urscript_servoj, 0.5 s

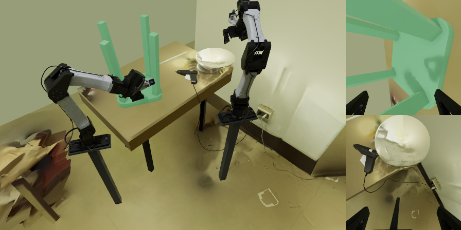R joints -13 76 98 -83 -5 -12, 278 -448 1004, 49 -1 -87, 1 -100 2, 95. L joints -71 80 46 -12 -46 36, 226 114 846, 83 -22 -51, -54 -14 -83, 95. Camera -777 97 1610, 69 -12 -72, -21 -98 -4
servoj([-0.2241, 1.3347, 1.7106, -1.4472, -0.0890, -0.2151]) # right
rq_move(0) # right
servoj([-1.2441, 1.4041, 0.8030, -0.2135, -0.7942, 0.6324]) # left
rq_move(0) # left

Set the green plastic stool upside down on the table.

servoj([-1.2475, 1.4176, 0.7944, -0.4203, -0.7339, 0.5927]) # left
